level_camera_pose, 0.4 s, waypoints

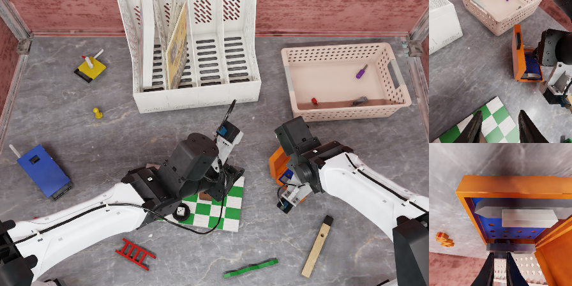R 235 801 304, 33 87 36, -75 1 67, 14. L 31 724 277, 59 67 45, 72 -19 -67, 43. Camera 847, -1 91 42, 100 1 0
R559700326533587536425501567014 L508681319559567545572481433043

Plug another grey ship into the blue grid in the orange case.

R559702325534588534425503566000 L508681319559567545572481433045
